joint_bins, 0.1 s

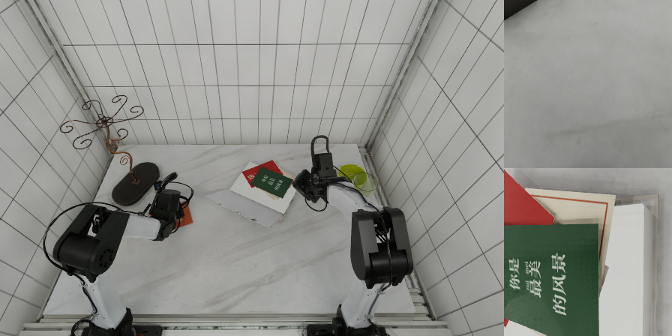R joints 6 102 69 -17 -14 47, 456 -217 96, 58 30 -76, -40 -71 -58, 30. L joints -15 108 44 21 -27 -25, 429 264 14, 74 27 -62, 35 -94 1, 31. Camera -116 -53 876, 65 0 -76, 0 -100 0

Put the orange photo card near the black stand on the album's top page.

128 128 128 128 128 128 87 123 124 123 127 125 124 91
